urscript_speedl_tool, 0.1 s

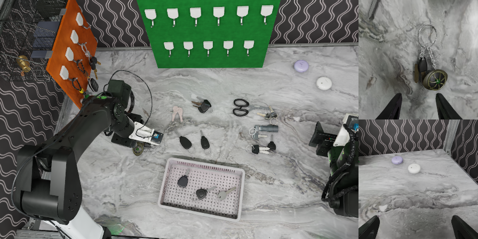R 366 781 343, 22 33 92, 97 4 -25, 90. L -230 810 357, 11 99 9, -32 12 -94, 44. Camera 868, -10 89 45, 99 11 0

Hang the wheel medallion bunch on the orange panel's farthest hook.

speedl(in_tool([0.000, 0.000, 0.000, 0.00, 0.00, 0.00]), a=5) # right
rq_move(0) # right
speedl(in_tool([0.000, 0.010, 0.014, -0.06, 0.04, 0.02]), a=5) # left
rq_move(68) # left
